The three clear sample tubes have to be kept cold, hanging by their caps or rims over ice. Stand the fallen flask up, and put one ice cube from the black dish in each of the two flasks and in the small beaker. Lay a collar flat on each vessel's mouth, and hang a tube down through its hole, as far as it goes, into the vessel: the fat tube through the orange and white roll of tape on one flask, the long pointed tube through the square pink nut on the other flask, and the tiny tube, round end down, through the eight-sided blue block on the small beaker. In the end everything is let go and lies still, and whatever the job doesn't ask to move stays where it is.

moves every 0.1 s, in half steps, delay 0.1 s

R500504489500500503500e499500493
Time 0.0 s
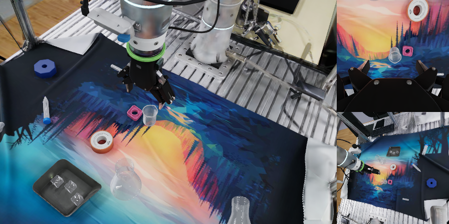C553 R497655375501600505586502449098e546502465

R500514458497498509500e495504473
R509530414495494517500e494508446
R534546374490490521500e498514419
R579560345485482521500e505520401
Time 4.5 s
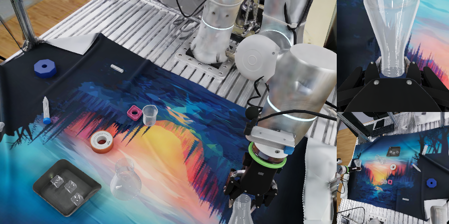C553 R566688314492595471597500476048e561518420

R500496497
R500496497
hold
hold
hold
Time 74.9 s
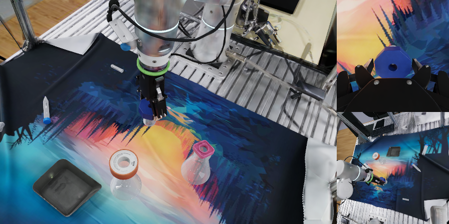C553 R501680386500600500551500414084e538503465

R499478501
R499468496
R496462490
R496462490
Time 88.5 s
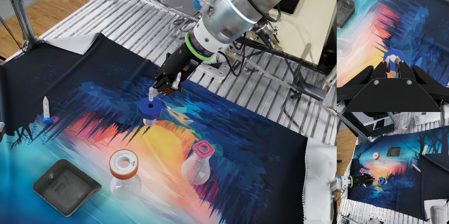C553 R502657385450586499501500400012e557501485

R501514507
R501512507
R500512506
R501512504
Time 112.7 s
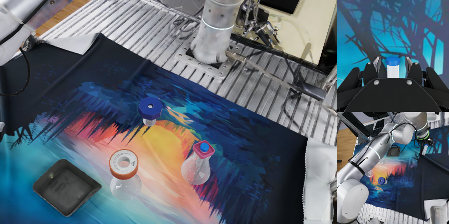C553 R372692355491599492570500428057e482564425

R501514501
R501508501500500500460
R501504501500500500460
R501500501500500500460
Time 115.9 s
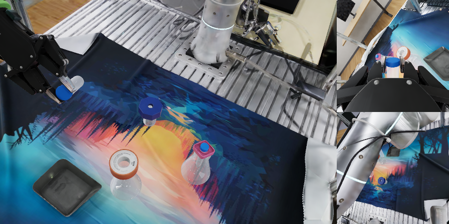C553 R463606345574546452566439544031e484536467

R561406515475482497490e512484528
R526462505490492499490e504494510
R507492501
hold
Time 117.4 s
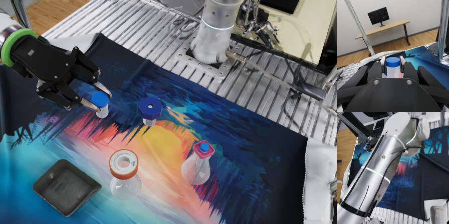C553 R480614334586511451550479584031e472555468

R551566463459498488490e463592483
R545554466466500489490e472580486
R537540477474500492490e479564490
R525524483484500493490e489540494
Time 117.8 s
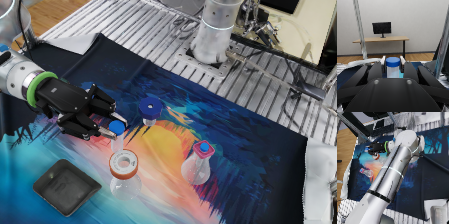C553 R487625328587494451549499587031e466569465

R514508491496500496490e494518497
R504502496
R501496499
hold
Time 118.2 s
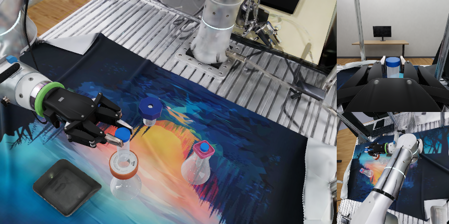C553 R489626327587491451549500587031e464574464

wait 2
R499512501499500499490
R499524501499500496490
R499530501
R500528500
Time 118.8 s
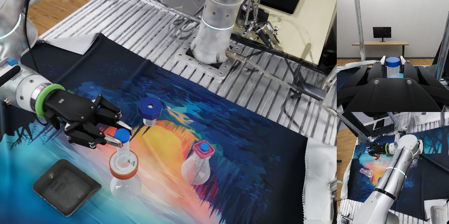C553 R488629327586490451549500587031e464576464

R501524499
R501522499
R503524500
R503530500
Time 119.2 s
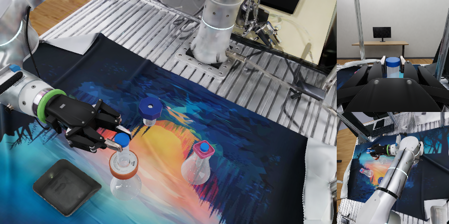C553 R488633327586490451549500587031e463579463

R503534500
R503536500
R501534501
R501532501
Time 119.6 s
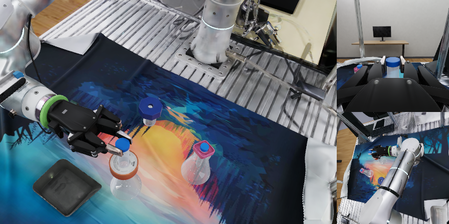C553 R488638328586490451549500587031e463582462

R503532500
R503534500
R504536501
R503536500
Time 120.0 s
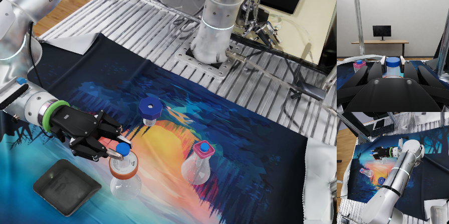C553 R488644328586490451549500587031e462586461

R503532500
R503522500
R503516500
R503510500499500499514
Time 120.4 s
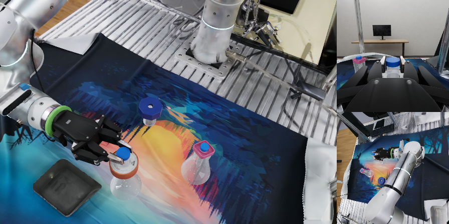C553 R488648328586490451549499587031e462589460

R503508500499500499512
R503504500500500500512
R501502499500500500508
R501488499500500500517
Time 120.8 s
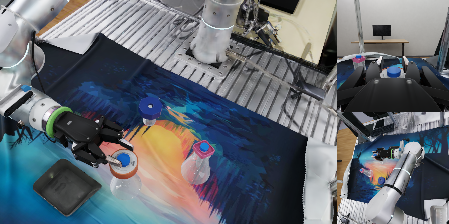C553 R488649328586489451550499587043e462589460

R503478500500500500518
R501476501500500500517
R499472501
R497470500
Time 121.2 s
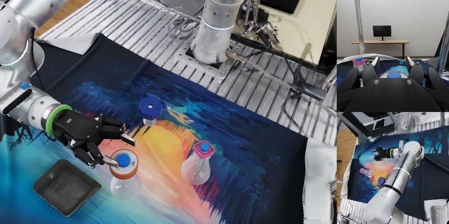C553 R489646328586489451549499587061e462587460

R499466499
R499464499
R500464500
R499470501
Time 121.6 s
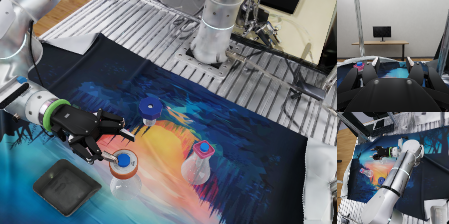C553 R489639328586489451549499587061e463584462

R499482501
R500492500
hold
hold
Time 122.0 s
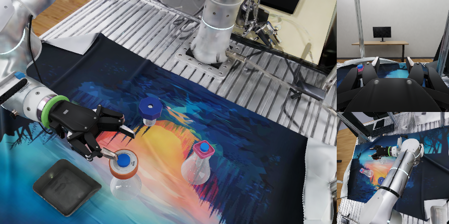C553 R489637328586489451549500587061e463582462

hold
hold
hold
hold
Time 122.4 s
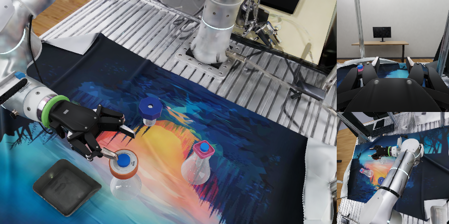C553 R489637328586489451549499587061e463582462

hold
hold
hold
hold
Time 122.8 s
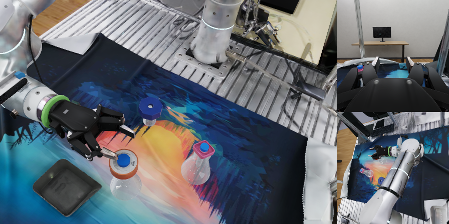C553 R489637328586489451550499587061e463582463

hold
hold
hold
hold
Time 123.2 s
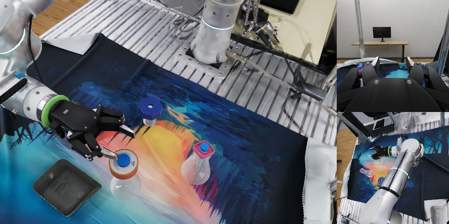C553 R489637328586489451550499587061e463582463

done
